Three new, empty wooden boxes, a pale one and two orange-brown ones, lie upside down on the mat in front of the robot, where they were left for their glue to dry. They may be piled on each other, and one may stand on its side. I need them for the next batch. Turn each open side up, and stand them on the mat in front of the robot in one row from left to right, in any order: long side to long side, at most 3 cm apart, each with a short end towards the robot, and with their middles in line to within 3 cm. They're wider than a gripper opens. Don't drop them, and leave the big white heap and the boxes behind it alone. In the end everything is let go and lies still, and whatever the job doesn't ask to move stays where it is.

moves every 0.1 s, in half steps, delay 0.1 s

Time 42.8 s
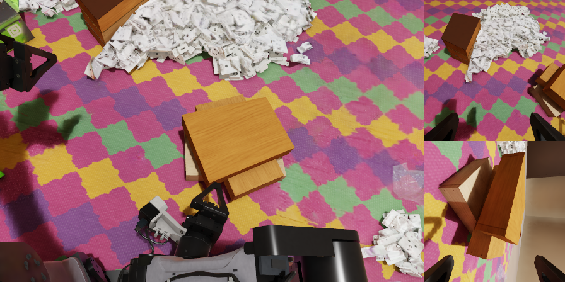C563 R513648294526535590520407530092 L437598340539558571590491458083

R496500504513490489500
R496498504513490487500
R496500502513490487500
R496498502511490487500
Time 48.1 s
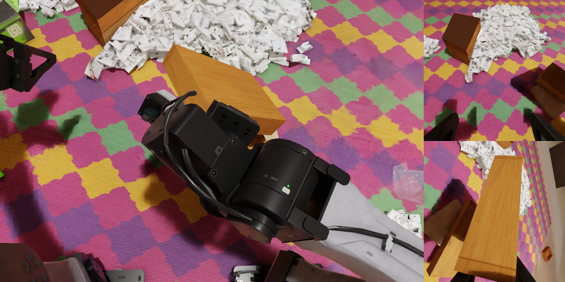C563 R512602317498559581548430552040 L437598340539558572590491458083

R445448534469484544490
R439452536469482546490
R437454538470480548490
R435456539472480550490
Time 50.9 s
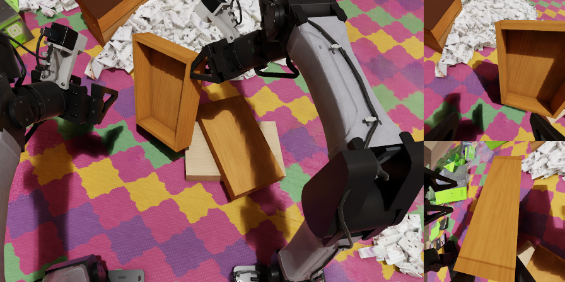C563 R503616348422561512551552569040 L457621339540561568590487459083

R475488508500488532490 L513498515512500505500
R473482506502488530490 L509492515512500505500
R473476508502488530490 L505488514512500505500
R473474506504490528490 L503484514512500505500
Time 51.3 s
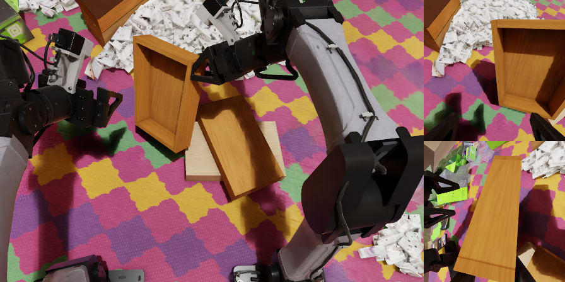C563 R504618349420560511549554568040 L458623339539561568590487459083

R473474506502490528490 L503484514510500505500
R473474506502490528490 L503486512510502505500
R474472504502490528490 L503486512510502505500
R476472502502490526490 L503488510508502503500
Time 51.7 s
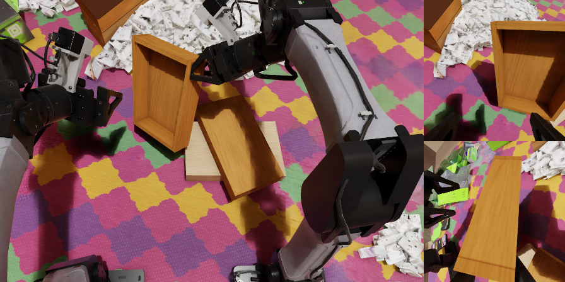C563 R503618349419557510547555569040 L458622340539560570591489459083

R480472499502492522490 L501490508506500502500
R484474495501492520490 L502494504
R486476493501494516490 L500496502
R490482493499494512490
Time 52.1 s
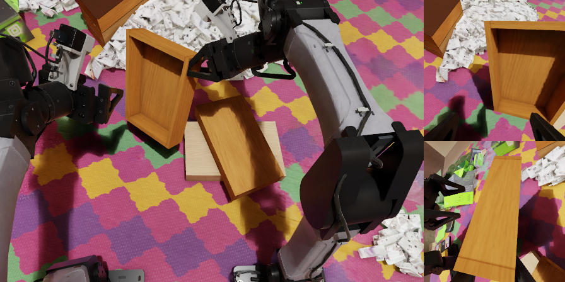C563 R501617350415552509543557571040 L459621340538559571591491458083

R494488496500496506490
R496494498
R498496498
R500494498
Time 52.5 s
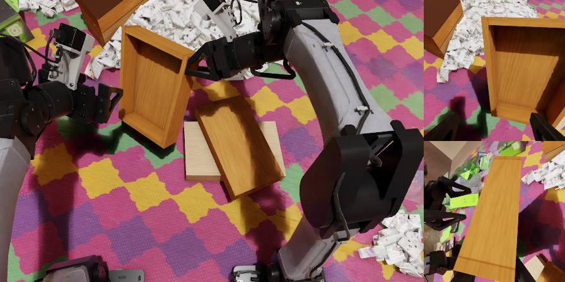C563 R500616350413549508539559571040 L459621341538559571591492459083

R500494498
R500494498
hold
hold
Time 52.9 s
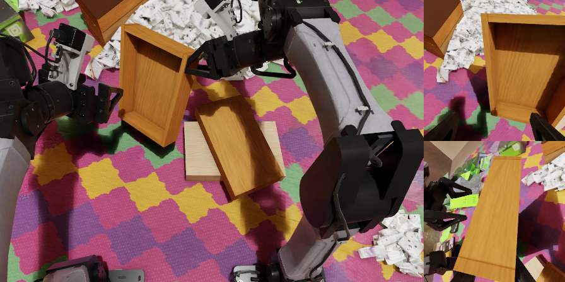C563 R500615350413549508539558572040 L459621341538559571591491459083

R500502496
hold
hold
hold
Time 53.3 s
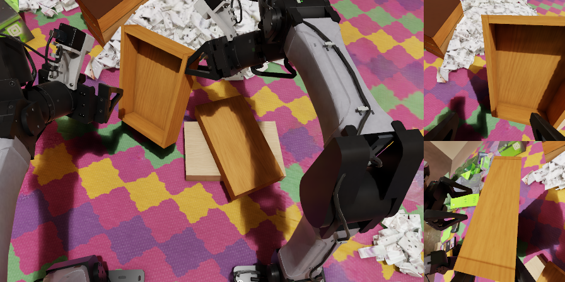C563 R500615349413549507539559571040 L459621341538559571591491459083

hold
L507520521499508490500
L511536543497516480500
L517554563498524472500
L521560572498528466500
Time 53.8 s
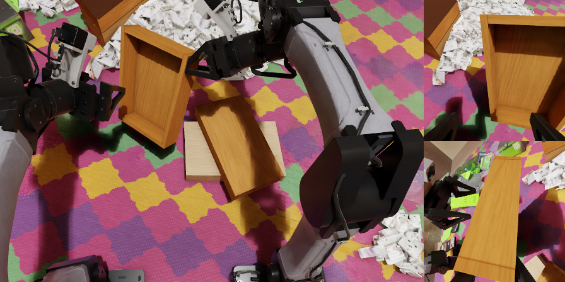C563 R500615349413549507539559571040 L460624344543558569589487456083

L531542566504522474491
L542526559509516483491
L544510551511510489485
L545512547509508493490
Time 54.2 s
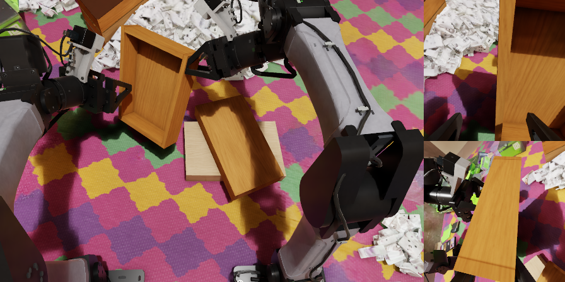C563 R500615349413549507539559571040 L462633353553555564584477450072

L532516534504506494482
L520518526502504496487
L509512517500502496460
L507512513500502498460
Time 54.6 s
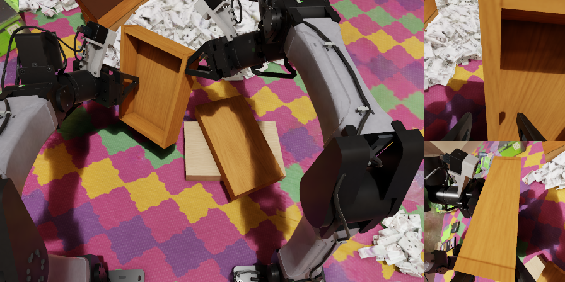C563 R500615349413549507539559571040 L467634357556552565582477448044

L505514508498502498464
L505514508498502498484
L506514506498502498491
L506514506498502498491
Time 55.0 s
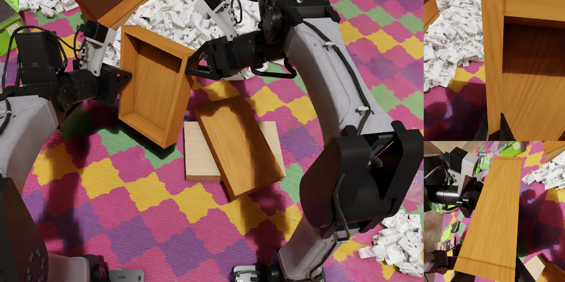C563 R500615349413549507539559571040 L467634358556551565582477448010

L506514506498502500491
R500498500500500502531 L502512504
R498498500500500502531 L500508502
R498496498500500504528 L498506500
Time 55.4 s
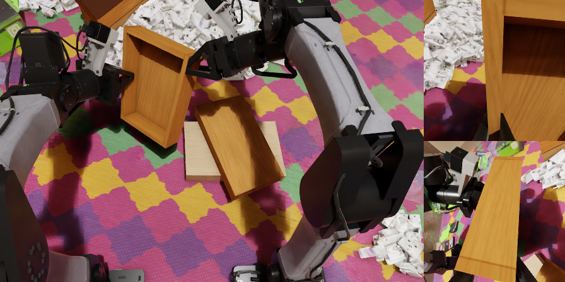C563 R501615350413549508540558571056 L468636359557551564582476448010

L502492496
R502504500 L506484496
R502506500 L506484496504504498491
R502506498 L506484496504504498491
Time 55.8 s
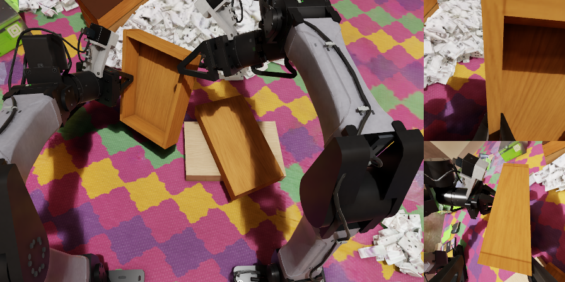C563 R500614350412548508538559572070 L467638359555553564583476449010

R518498497498502498518 L506484496504504498491
R532488494498502498518 L506484496
R557474490498500498512 L506484496
R575460487 L504484498
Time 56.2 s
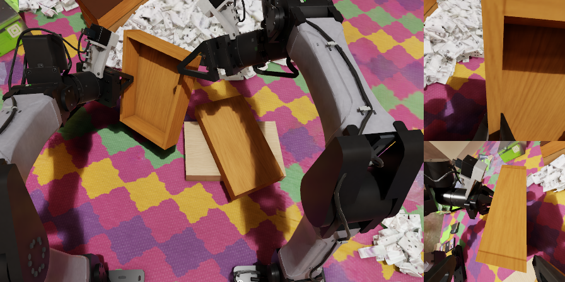C563 R502613350413548509539558572088 L467638359555553564582476449010

R567464485 L504484498
R554494472492496495500 L492488495498498502491
R543522461486494493500 L483496491490494505491
R533536458493498479500 L457506483477486512491
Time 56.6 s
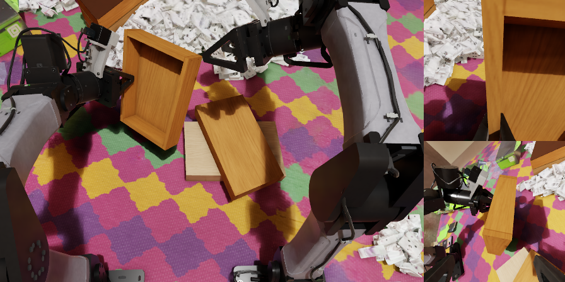C563 R513604349413548513541553575090 L468637357557554562582474448010

R529538458504502468500 L431508479469480518491
R523542454513504459500 L410510475464476523491
R525534458521506453500 L392518468460474525491
R520530475521504461500 L412526468464478521491
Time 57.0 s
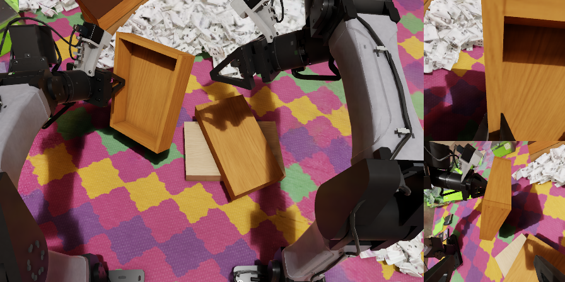C563 R517608343419556515547547575090 L461636355550563559586474456010

R519538481519506461500 L415538462463480519491
R521550485517508459500 L413546460459482519491
R519550483515510461500 L412544464461482517491
R519542481519510461500 L404546465461482517491
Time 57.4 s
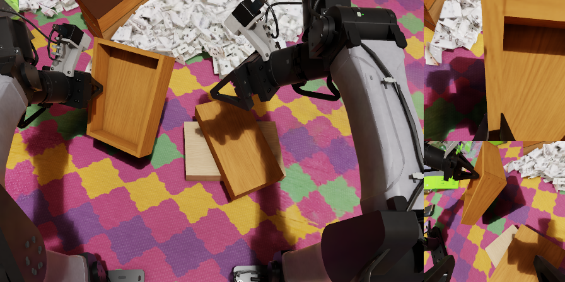C563 R518611337428566522553531579090 L450637350539574554591476466010

R521540481521512459500 L405554459457482517491
R523542484519512461500 L409554457457482517491
R523544484521514461500 L407554453457482517491
R525546486521516459500 L405554449455482517491
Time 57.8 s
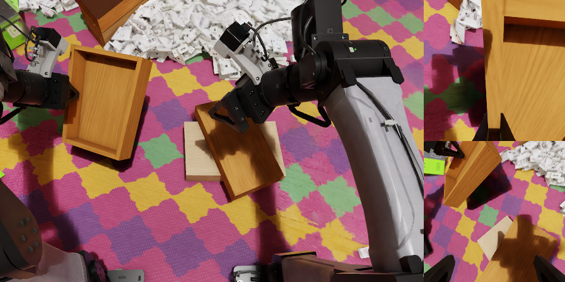C563 R518615331439573531557514581090 L437640346529583547595479477010

R525544486519516461500 L411552451457484515491
R527542486523516460500 L407554449453482517491
R529546486525518458500 L408556445451482516491
R529542488523518462500 L420552446455484515491
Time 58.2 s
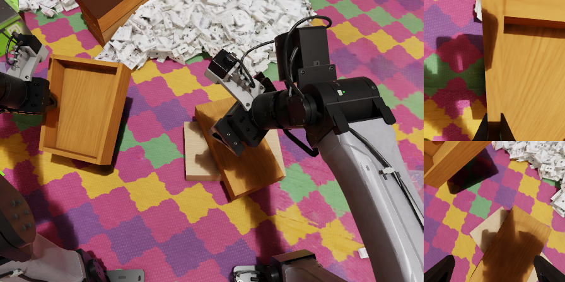C563 R518620325451578539559497581090 L425643342520591537598484487010

R529540488525520460500 L418560442451482514491
R533542488529522458500 L418566438447480516491
R531538494525520464500 L432562445453484513491
R534532496525522466500 L442578446455484513491
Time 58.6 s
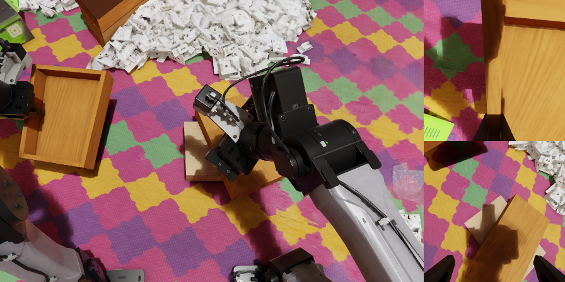C563 R518627317463580547557479580090 L415648339510596525599490497010

R532526502527524466500 L452588446455484511491
R529532494527522466500 L456598449457484511491
R530522502522522472500 L461588453461484507491
R533514508522524476500 L469586454466486506491
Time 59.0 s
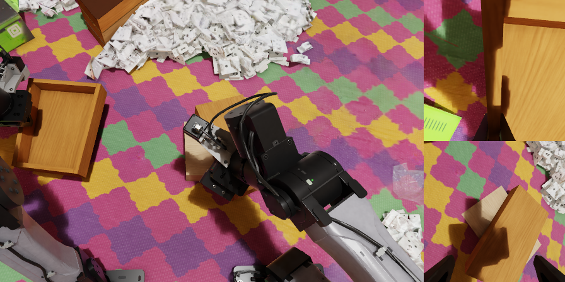C563 R519632312474580554554465577090 L410656336505599514600495501010

R531510512522524478500 L475580458471486506491
R528514506520520479500 L479580458472488504491
R527510508519520481500 L483578459472488502491
R527506510519518483500 L483572461474490502491
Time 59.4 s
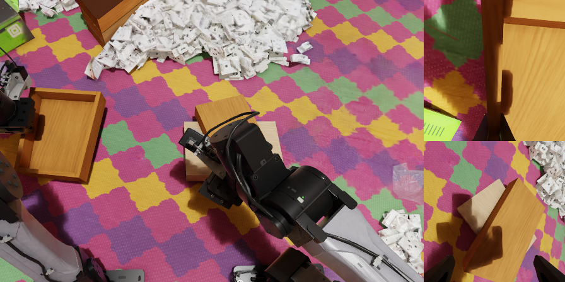C563 R520634310482579559553457573090 L408662335503599510600497504010

R523504512517518485500 L485568461476490502491
R523504512517518485500 L487564459476490502491
R523504512515516485500 L487564459474490502491
R523504510515516485500 L489564459474490502491
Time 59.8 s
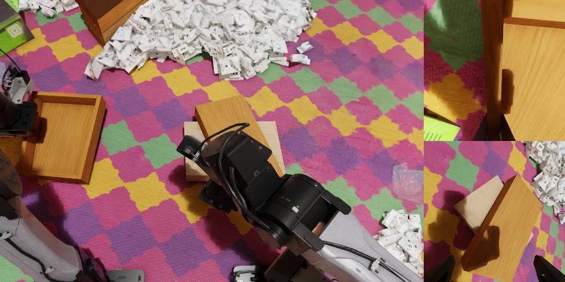C563 R520636309486577562552452571090 L407665335502600510600498505010

R523504510515516487500 L489562459474490502491
R523502512513516489500 L491556457474492502491
R523500514513514491500 L491550457474492500491
R521496516513514491500 L493548457474492500491
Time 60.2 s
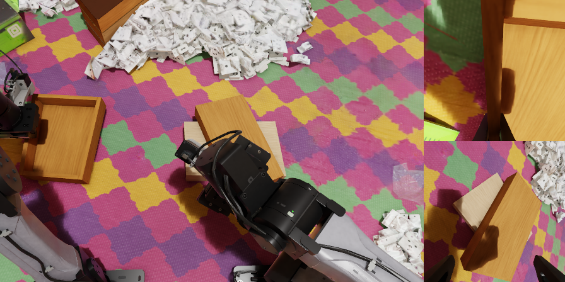C563 R520636308489576564551449569090 L407668335501600509600499506010

R521498514511512491500 L493548457474492500491
R519498513511512493500 L493546457476494500491
R519498513511512493500 L493544457476494500491
R517498513509510493500 L495538462478494500491
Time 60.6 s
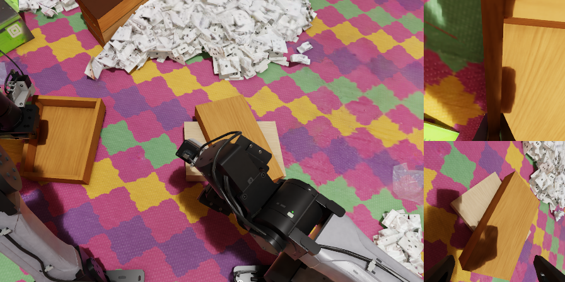C563 R521637309491576565552448568090 L406670335500600507600499507010

R513496511508508495500 L496524470484496501491
R509496509506506496500 L497508480490496499491
R506498504504504496500 L499506482492498497491
L501504486494500498491
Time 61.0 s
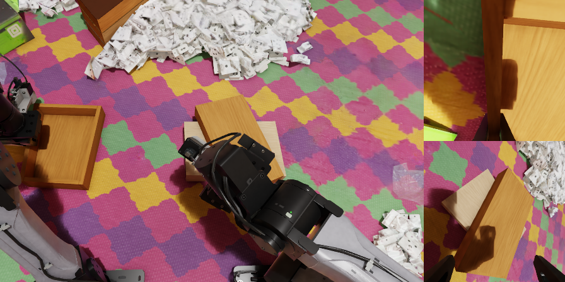C563 R523636310495573568553444564090 L406673332500600501600500509010

L503504488
L503504488
L503504488
L503504488
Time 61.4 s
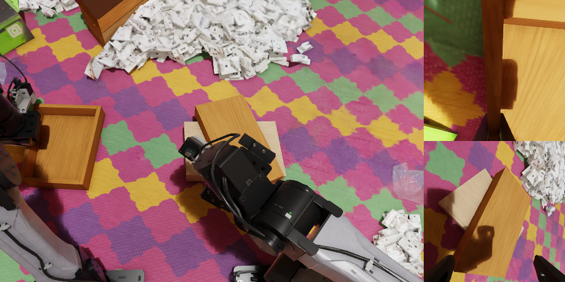C563 R523636310496573569553443563090 L406673332500600501600500509010

R501506492502500494500 L503504488494500498536
R501510486507502488500 L503504488494500498536
R504522474514504477500 L503490492496500498526
R512532467518510467500 L502470506
R521544459523514460500 L499444514506502504500
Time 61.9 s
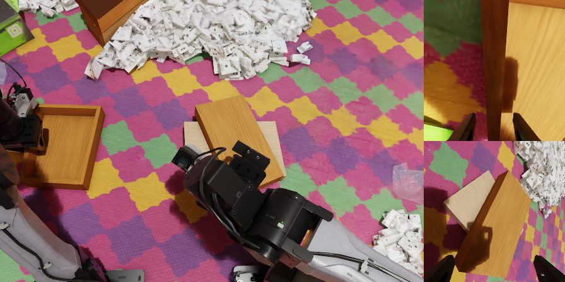C563 R520638306497568573547437561090 L407674328503600496599497510044

R533548458527518458500 L495418520508502505500
R539552459529520456500 L496412526514502501500
R543548459533522456500 L502412524516500497500
R543544463535522458500 L517420517521494483500
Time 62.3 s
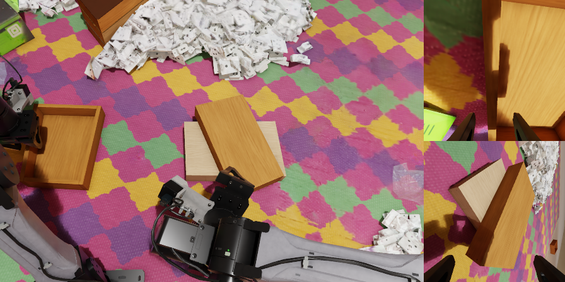C563 R519647299511561579535424554090 L406668328505600494599496511044

R545542463537520461500 L529418518528490474500
R544540467537518463500 L540414523535488466508
R540538469537514465500 L552410528539488463508
R535514483528512474500 L564406531539488461508
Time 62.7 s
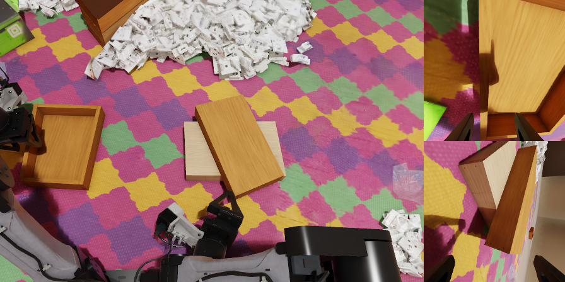C563 R521661291527543586520410539090 L410663326521598499596479518052

R531490494519510483500 L570406531541488459505
R524472502511508491500 L578406528539486457507
R522470504507504484500 L584408524539484457500
R522472504503502480500 L593414517535484454506
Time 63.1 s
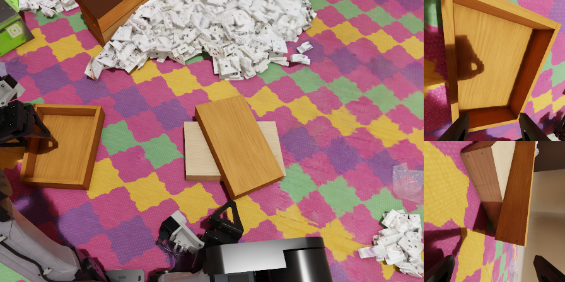C563 R522663290530538588524408532090 L418655327537592511590461520059

R522472504504500476500 L597416513536484452500
R520472503504500476500 L597416515536482452506
R518476503502500478500 L599414517536482452500
R514480503501500482500 L599414517536482452507
